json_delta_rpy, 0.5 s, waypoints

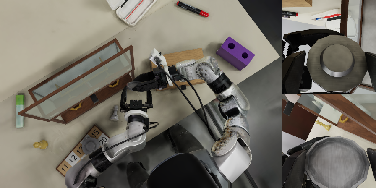R 307 -59 132, 32 93 -19, 46 -33 -82, 61. L 298 -51 127, 76 -51 -41, 55 84 -2, 61. Camera 151 26 952, 15 -10 -98, -54 -84 0

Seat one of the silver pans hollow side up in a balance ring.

{"right": {"position": {"x": -1.8, "y": 0.6, "z": -1.6}, "rotation": {"roll": -0.2, "pitch": 0.3, "yaw": 0.1}, "grip": 0.67}, "left": {"position": {"x": 0.2, "y": -0.9, "z": 1.3}, "rotation": {"roll": -0.3, "pitch": -0.1, "yaw": 0.0}, "grip": 0.97}}
